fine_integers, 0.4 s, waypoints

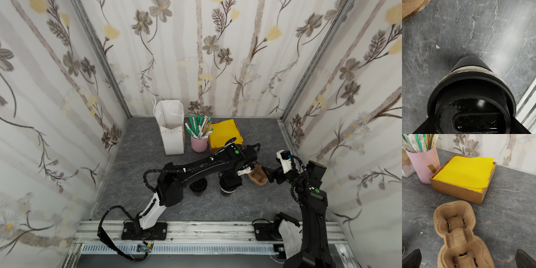R 253 -285 191, 78 45 -43, 50 -87 -1, 93. L 190 -84 142, 2 -7 -100, -94 -35 1, 71. Camera -128 56 883, 63 -1 -78, 0 -100 1
25315,-28497,19063,-23583,-6205,-14895,9306,19016,-8402,14163,25404,-17702,823,7136

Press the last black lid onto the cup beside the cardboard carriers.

25301,-28493,19039,-23592,-6194,-14874,9340,18935,-8326,13373,25427,-17736,823,6872
